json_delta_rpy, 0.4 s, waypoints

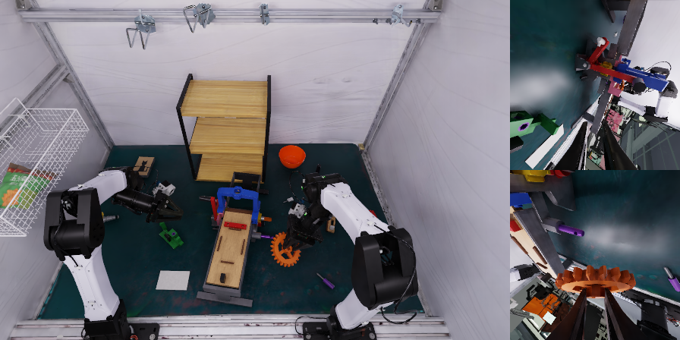R 211 -172 127, -26 47 -84, -12 -88 -46, 25. L 329 181 115, -10 -89 -45, 14 -46 88, 21. Camera -139 -67 873, 66 0 -75, -1 -100 0

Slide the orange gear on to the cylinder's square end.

{"right": {"position": {"x": 55.7, "y": 11.2, "z": 27.8}, "rotation": {"roll": 10.6, "pitch": -31.8, "yaw": 18.8}, "grip": 0.00}}
